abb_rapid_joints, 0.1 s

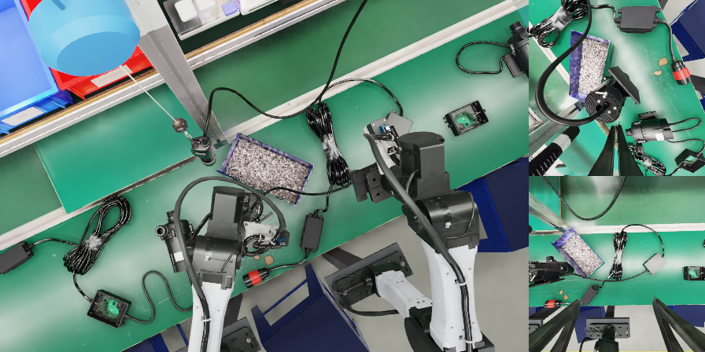R joints -14 79 99 -85 -6 -10, 278 -281 313, 45 0 -89, -3 -100 -1, 92. L joints -34 100 102 -80 7 90, 292 15 219, 12 -21 -97, -82 53 -21, 2. Camera 286 -40 1087, 9 -4 -100, -43 -90 0
T_ROB_R: MoveAbsJ [-13.9,78.7,99.4,-84.9,-5.5,-10.3], vmax, fine, tool0;
T_ROB_R: g_MoveTo 91.8;
T_ROB_L: MoveAbsJ [-33.6,100.3,101.9,-79.6,6.7,89.9], vmax, fine, tool0;
T_ROB_L: g_MoveTo 1.7;

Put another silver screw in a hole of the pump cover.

T_ROB_L: MoveAbsJ [-34.3,101.4,101.0,-79.3,7.2,91.1], vmax, fine, tool0;
T_ROB_L: g_MoveTo 0.0;
